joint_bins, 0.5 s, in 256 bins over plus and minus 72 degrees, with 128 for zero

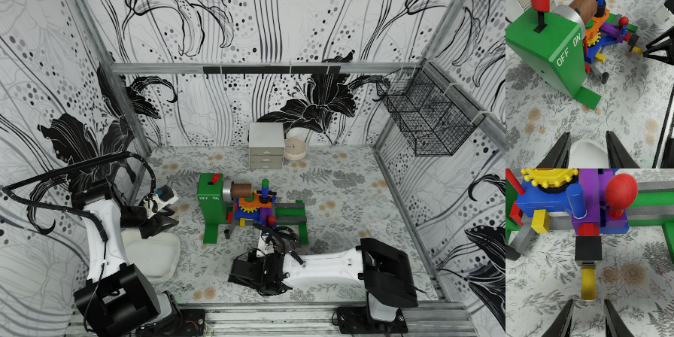R joints 79 104 67 -42 43 78, 183 23 87, 71 1 -71, -5 -100 -6, 32. L joints 29 77 72 -88 48 93, 236 298 228, 34 -63 -70, -88 -47 0, 33. Camera -125 60 884, 64 -1 -77, -1 -100 0

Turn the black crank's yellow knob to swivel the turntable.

125 130 126 135 127 124 82 128 128 128 128 128 128 87
